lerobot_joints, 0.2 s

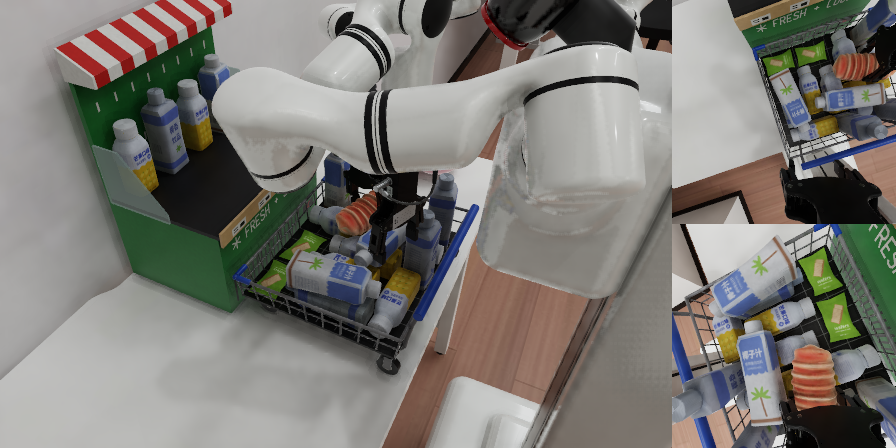R joints 68 94 -133 -61 85 86 -21, 304 -106 139, -20 6 -98, 92 -34 -21, 62. L joints -71 -90 117 123 -88 -110 -88, 176 101 263, -3 1 -100, -34 -94 0, 62. Camera 6 646 783, 33 -68 -65, -90 -44 0
{"right_j1.pos": 67.8, "right_j2.pos": 94.4, "right_j3.pos": -133.4, "right_j4.pos": -60.7, "right_j5.pos": 85.3, "right_j6.pos": 86.4, "right_j7.pos": -20.7, "right_grip.pos": 100, "left_j1.pos": -71.0, "left_j2.pos": -90.4, "left_j3.pos": 117.0, "left_j4.pos": 122.6, "left_j5.pos": -88.4, "left_j6.pos": -110.3, "left_j7.pos": -88.4, "left_grip.pos": 100}

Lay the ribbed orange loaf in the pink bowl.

{"right_j1.pos": 67.8, "right_j2.pos": 95.0, "right_j3.pos": -133.5, "right_j4.pos": -59.8, "right_j5.pos": 85.0, "right_j6.pos": 85.9, "right_j7.pos": -21.3, "right_grip.pos": 92, "left_j1.pos": -71.0, "left_j2.pos": -90.4, "left_j3.pos": 117.0, "left_j4.pos": 122.6, "left_j5.pos": -88.4, "left_j6.pos": -110.3, "left_j7.pos": -88.4, "left_grip.pos": 100}
